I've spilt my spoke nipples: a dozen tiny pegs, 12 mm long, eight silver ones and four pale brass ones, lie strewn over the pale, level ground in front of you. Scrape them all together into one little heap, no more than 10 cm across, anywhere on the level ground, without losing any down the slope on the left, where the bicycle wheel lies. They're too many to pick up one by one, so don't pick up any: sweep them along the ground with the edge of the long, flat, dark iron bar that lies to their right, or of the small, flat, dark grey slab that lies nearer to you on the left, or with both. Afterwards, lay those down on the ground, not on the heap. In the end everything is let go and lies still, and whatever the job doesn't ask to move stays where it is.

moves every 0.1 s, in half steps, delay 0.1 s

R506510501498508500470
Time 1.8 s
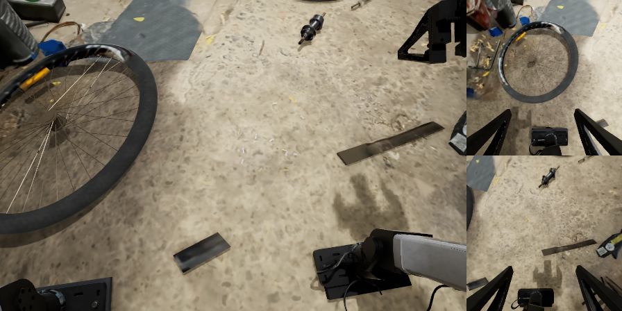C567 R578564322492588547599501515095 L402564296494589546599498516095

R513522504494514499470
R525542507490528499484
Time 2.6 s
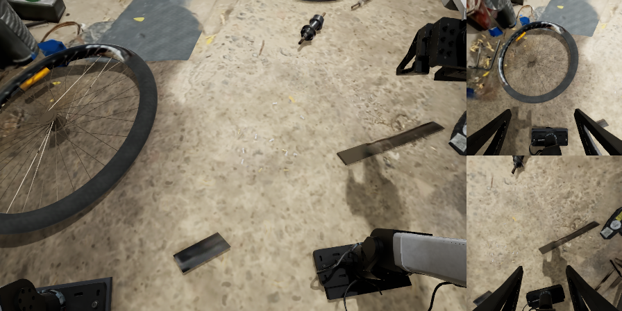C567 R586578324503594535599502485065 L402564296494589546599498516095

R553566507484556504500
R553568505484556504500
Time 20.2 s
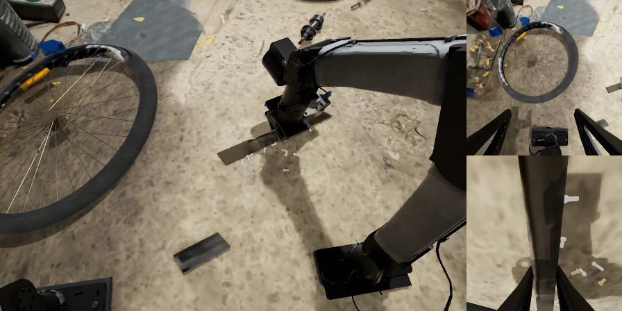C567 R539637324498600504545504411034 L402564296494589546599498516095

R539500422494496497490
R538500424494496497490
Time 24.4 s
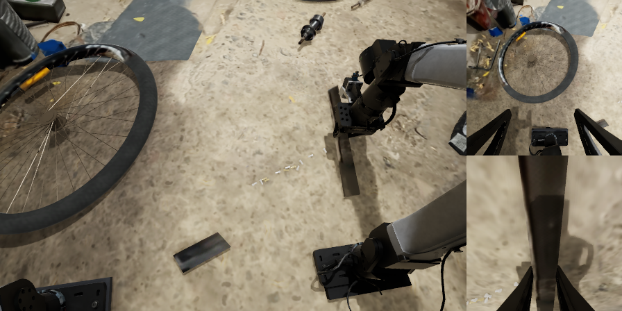C567 R580637326499600500600501496034 L402564296494589546599498516095

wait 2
R488504500500498502514
R478512501500494502500
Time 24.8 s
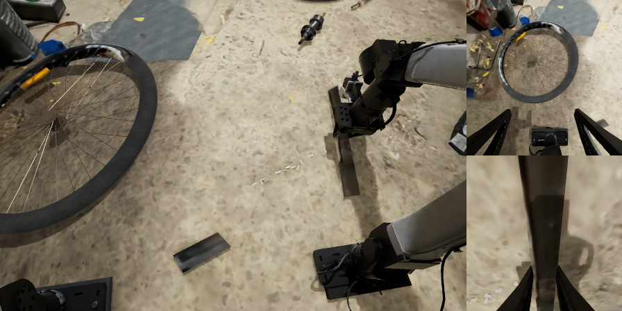C567 R580637326499600499600501496034 L402564296494589546599498516095

R458512500500486500500
R443512500500480500489
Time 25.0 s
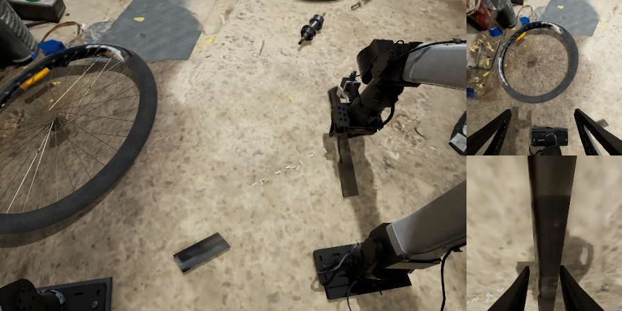C567 R579637326499600499600501498046 L402564296494589546599498516095

R429510496500476502488
R418512493501474506493
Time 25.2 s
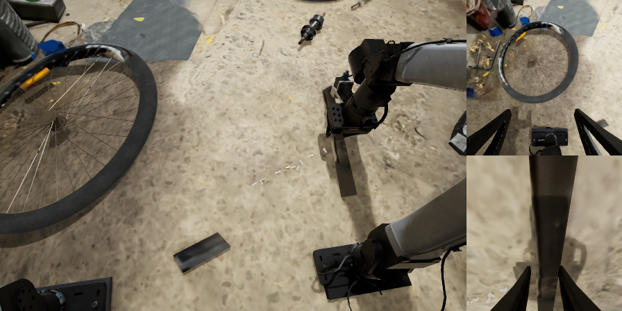C567 R575637326501600499600499504039 L402564296494589546599498516095

R416512490499474506500
R415512488499474508500
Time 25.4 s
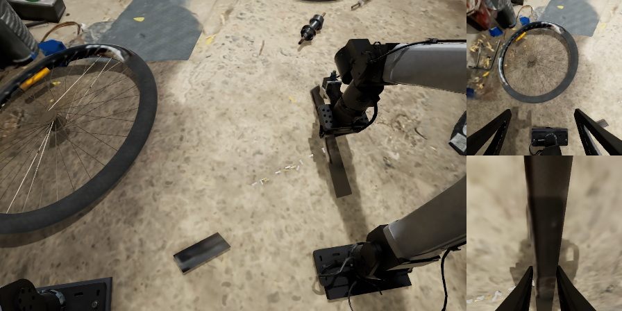C567 R570637325503600500599497512036 L402564296494589546599498516095

R413512484499474508500
R412512480497474508500
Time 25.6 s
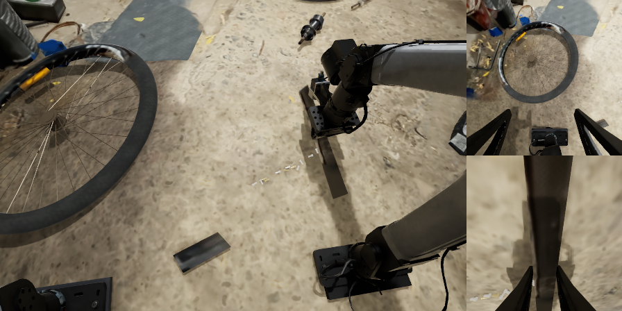C567 R564637325503600500598497520036 L402564296494589546599498516095

R414512478497474510500
R415512474497474510500
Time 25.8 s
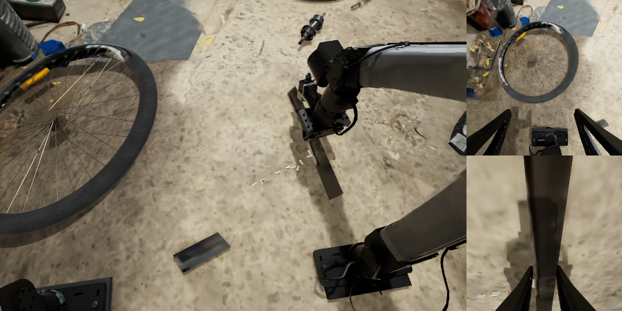C567 R558637323503600500596497528036 L402564296494589546599498516095

R417512469497474510500
R419512467497474508500
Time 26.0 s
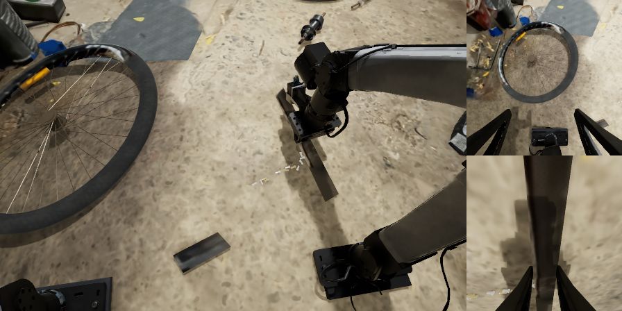C567 R553637322503600500594497535036 L402564296494589546599498516095

R420512463495474509500
R420512461495474509500
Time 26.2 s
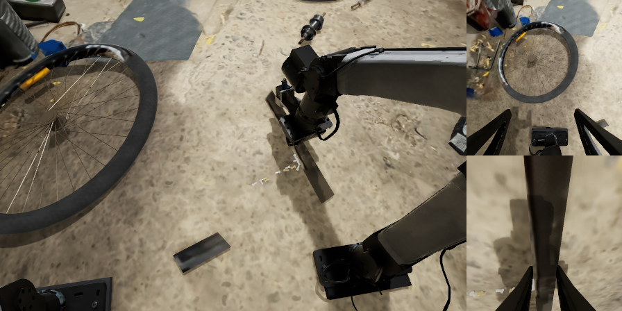C567 R547637320503600501591497542036 L402564296494589546599498516095

R421512457495474509500
R423512454495474509500
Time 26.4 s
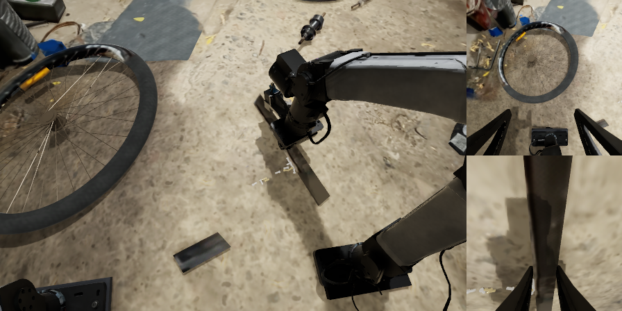C567 R542637317503600501587497549036 L402564296494589546599498516095

R425512452495474509500
R426512448493474509500
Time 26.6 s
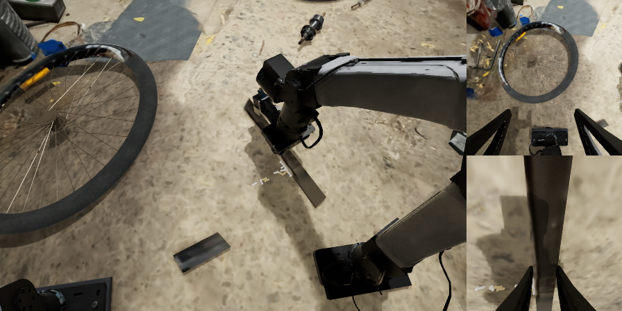C567 R537637314503600501583496556036 L402564296494589546599498516095

R428512446493474509500
R429512443493474509500
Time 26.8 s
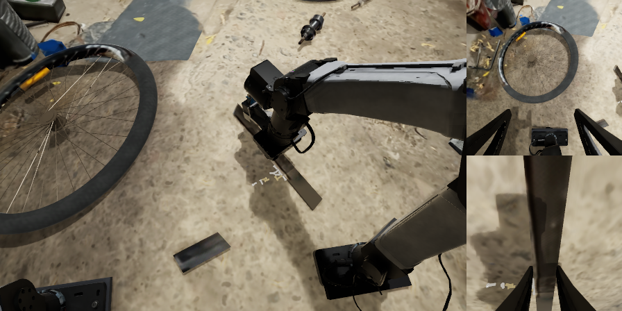C567 R532637311503600502579496562036 L402564296494589546599498516095

R436512444493476509500
R442512448493480507500
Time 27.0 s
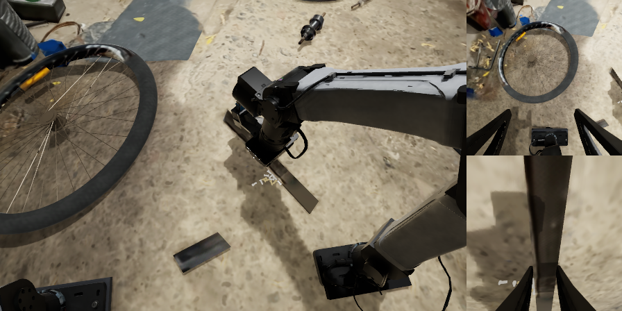C567 R528637307503600502574496568036 L402564296494589546599498516095

R468512470493492507500
R491512493493504507500
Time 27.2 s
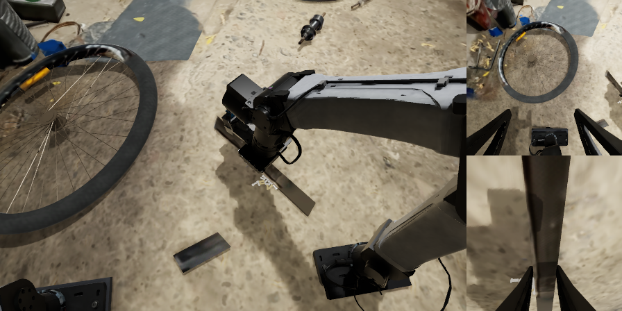C567 R524637304503600502569497572036 L402564296494589546599498516095

R514510514493516507500
R523508523493520507500
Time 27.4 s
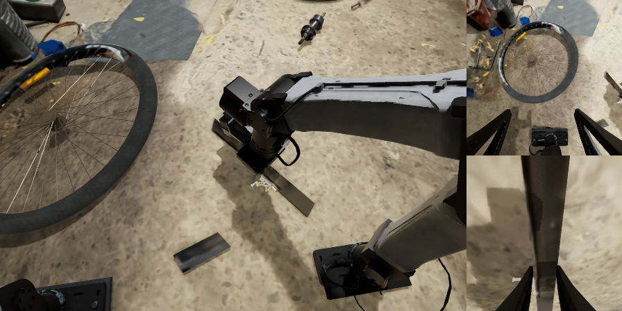C567 R524637304502600501569498572036 L402564296494589546599498516095

R523508523497518505500
R530508526500518500500
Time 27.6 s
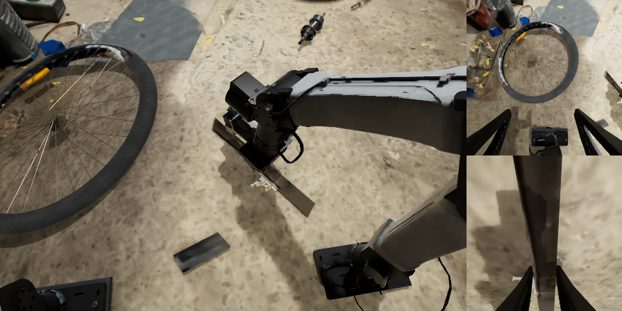C567 R524637304498600497572503569036 L402564296494589546599498516095

R534506529504516497500
R537506533505516495500
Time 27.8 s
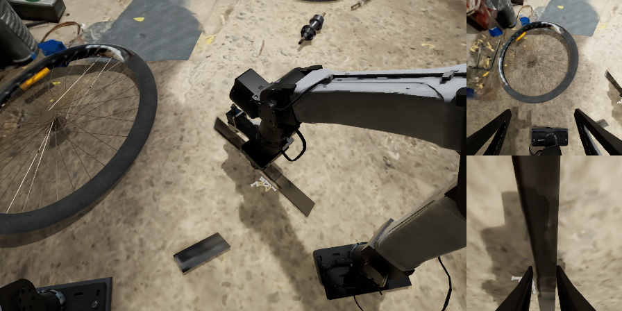C567 R525636305496600496574506567036 L402564296494589546599498516095

R539506533505516493500
R534506529507514493500
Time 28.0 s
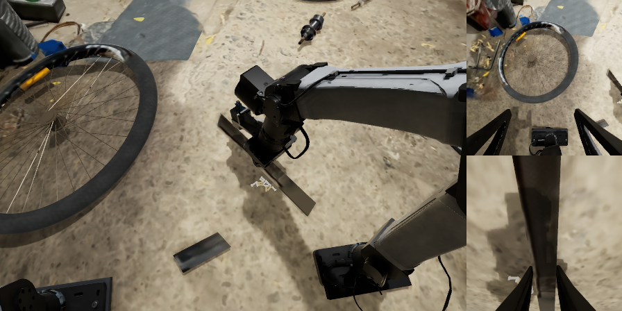C567 R526636306495600495576507565036 L402564296494589546599498516095

R534506528507512491500
R536506529507512491500
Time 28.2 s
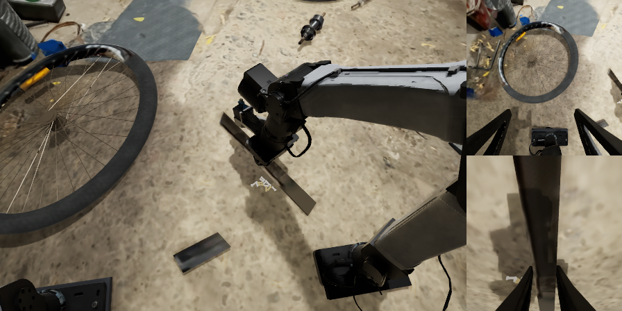C567 R527636307495600495577507563036 L402564296494589546599498516095

R539504531507514491500
R539504531509514491500
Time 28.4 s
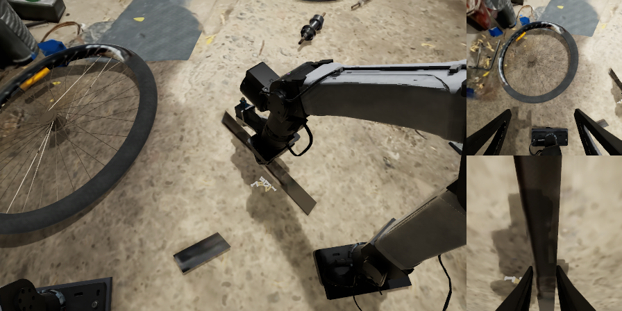C567 R528636308495600494578508562036 L402564296494589546599498516095

R532506526509510491500
R530506524509508489500
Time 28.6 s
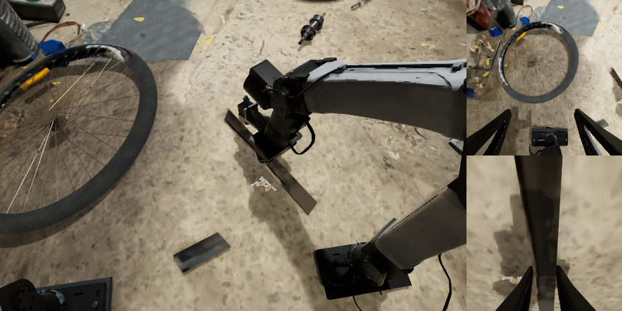C567 R529636308494600494579508560036 L402564296494589546599498516095

R527506522509508489500
R527506522509508489500
R527506522509508489500
R527506522509508489500
R527506520509506489500
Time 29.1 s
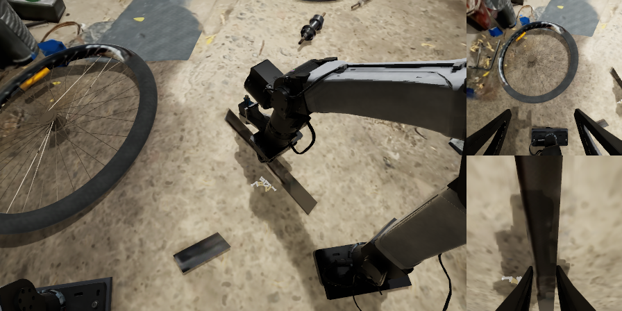C567 R529636309494600494580508560036 L402564296494589546599498516095

R523506517507504491500
R516506512507504493500
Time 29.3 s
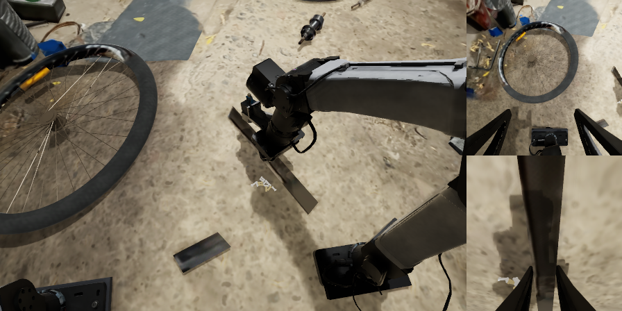C567 R531636310496600496581506559036 L402564296494589546599498516095

R512506510505502493500
R507506507
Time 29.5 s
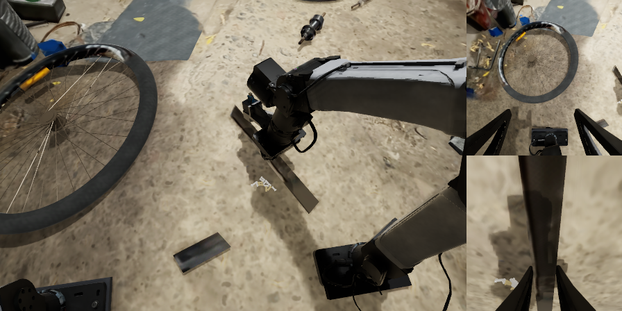C567 R532636311497600497581504558036 L402564296494589546599498516095

R505506503
R505504503
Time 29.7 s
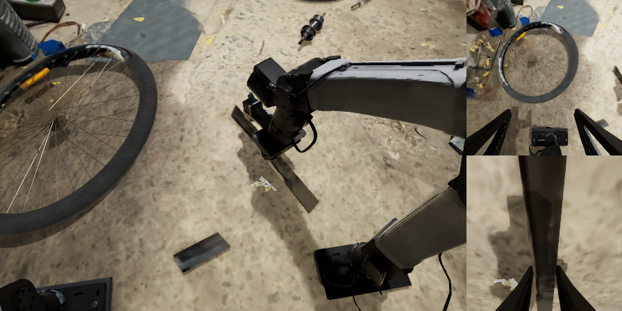C567 R532636311497600497581504558036 L402564296494589546599498516095

R505504503
R505504503
R504504501
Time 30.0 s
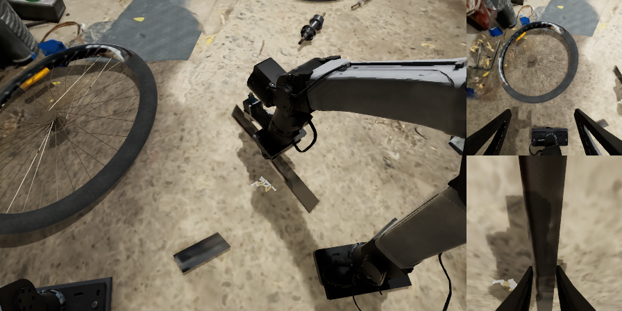C567 R532636311498600498582502558036 L402564296494589546599498516095

R500504498
R497504494
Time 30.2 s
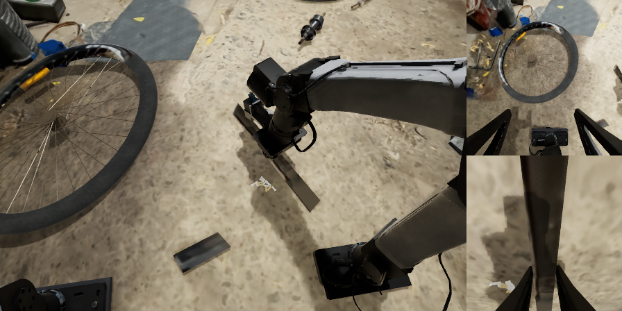C567 R533636312500600499582501558036 L402564296494589546599498516095

R497504494
R497504494
R497504494
R499496494496500503524
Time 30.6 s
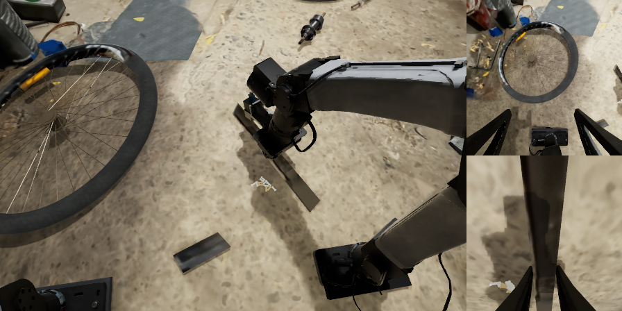C567 R533637312500600499582501558036 L402564296494589546599498516095

R497486494498500502524
R493460491497500505513
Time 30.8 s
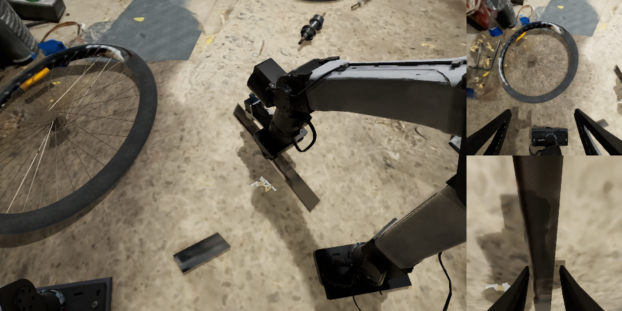C567 R534637313501600500582499557052 L402564296494589546599498516095

R484438486495498507500
R480404487495498511500
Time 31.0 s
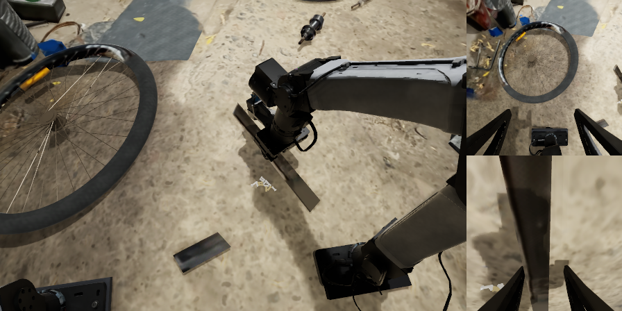C567 R535637313504600500582497557059 L402564296494589546599498516095

R477376491498498512500
R478360487498498512500
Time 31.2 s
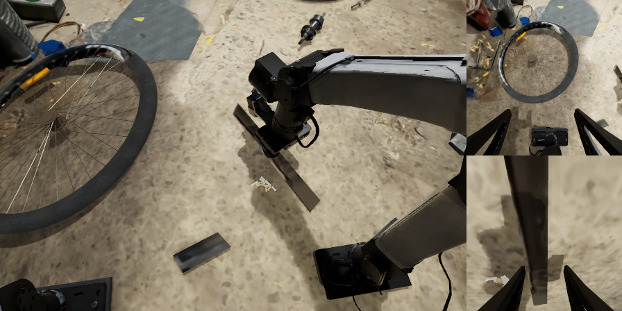C567 R535632314504600500582497557059 L402564296494589546599498516095

R483360480493498511500
R488380469491498509500
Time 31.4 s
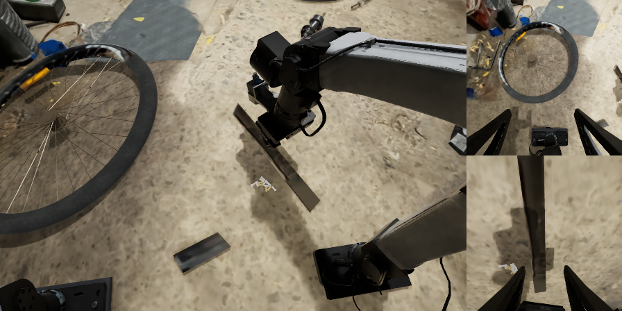C567 R534622316503600503582496557059 L402564296494589546599498516095

R493396463489498508500
R495426462489498508500
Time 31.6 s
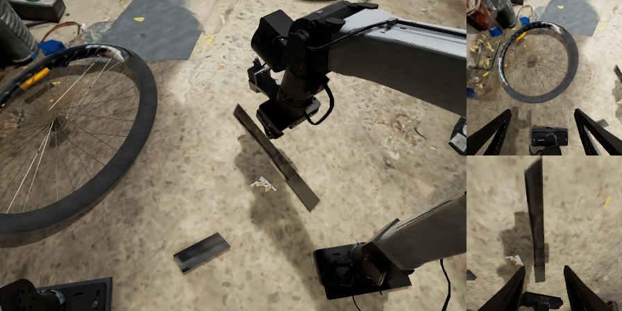C567 R533615316503600503582496557059 L402564296494589546599498516095

R491448465491498509500
R490462469493498511500
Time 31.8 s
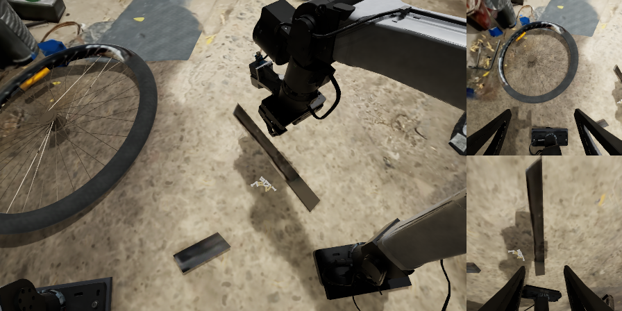C567 R534612315504600501582496557059 L402564296494589546599498516095

R486466474496498513500
R483466478496498513500
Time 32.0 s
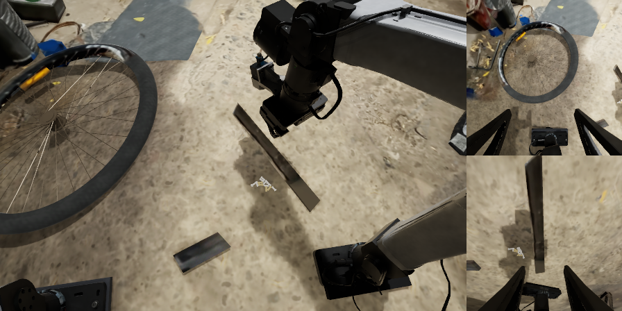C567 R535611315505600500582496557059 L402564296494589546599498516095

R483466478496498515500
R481470482498498512500
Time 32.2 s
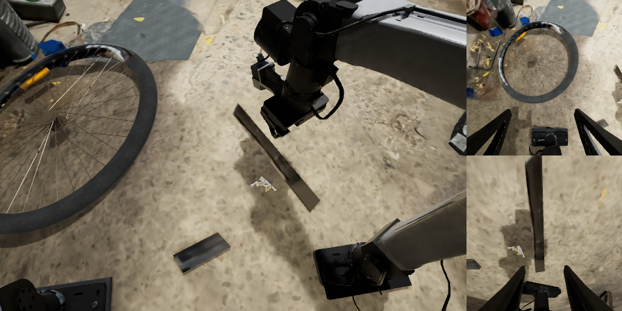C567 R535610314504600499582497557059 L402564296494589546599498516095

R482478486497498510500
R487490492497498506500
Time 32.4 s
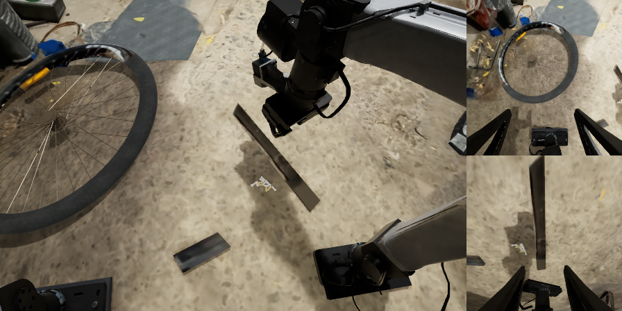C567 R534608313502600500582499557059 L402564296494589546599498516095

R491500495
R494504497
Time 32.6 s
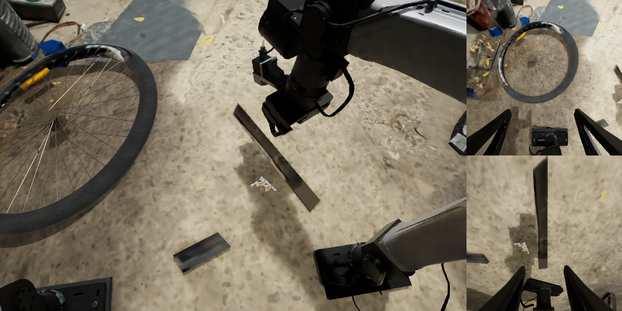C567 R534607312500600499582501557059 L402564296494589546599498516095

R496504501
R498504500
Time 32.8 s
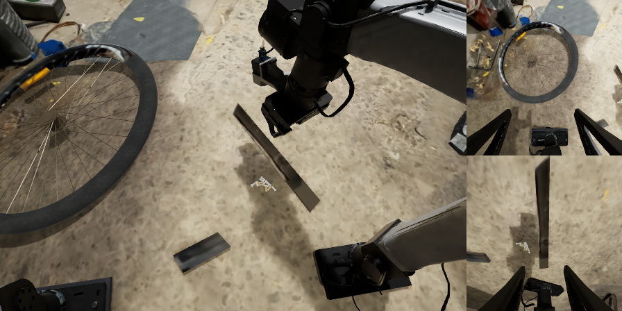C567 R533607312499600498582502557059 L402564296494589546599498516095

R500504502
R500504502
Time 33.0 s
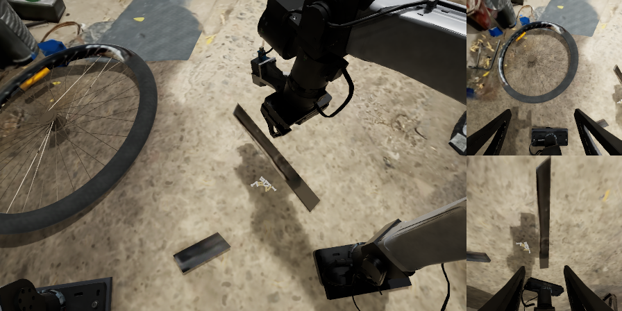C567 R533607312499600498582502557059 L402564296494589546599498516095

R500504502
R500504502
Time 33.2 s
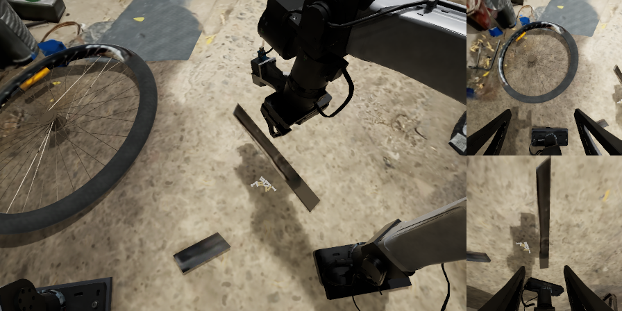C567 R533607312499600498582502557059 L402564296494589546599498516095

R500504502
R500504502
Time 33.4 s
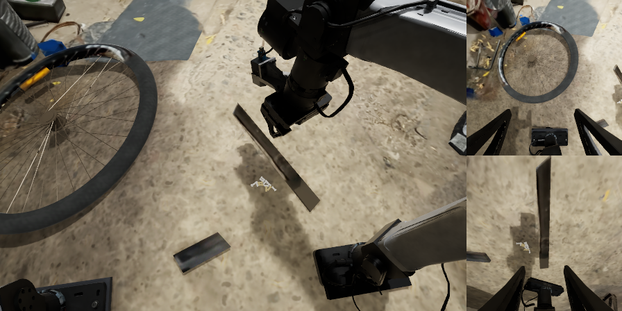C567 R533607312499600498582502557059 L402564296494589546599498516095

R500504502
hold
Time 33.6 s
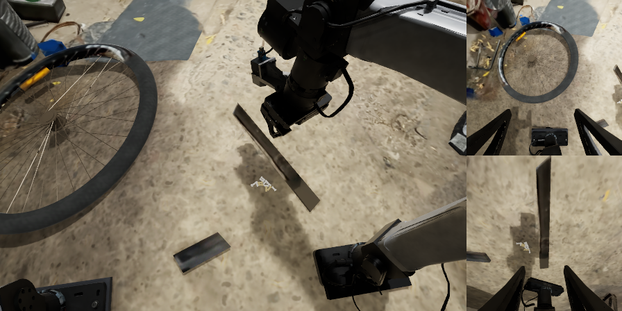C567 R533607312499600498582502557059 L402564296494589546599498516095

hold
hold
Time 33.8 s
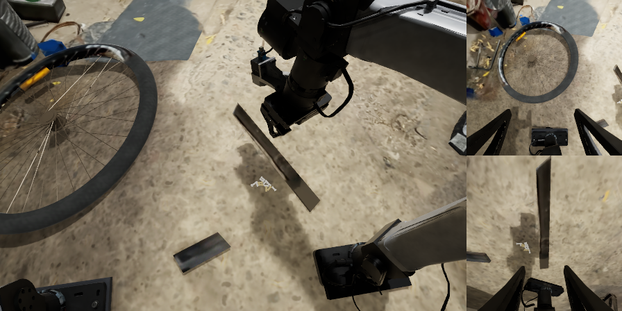C567 R533607312499600499582502557059 L402564296494589546599498516095

hold
hold
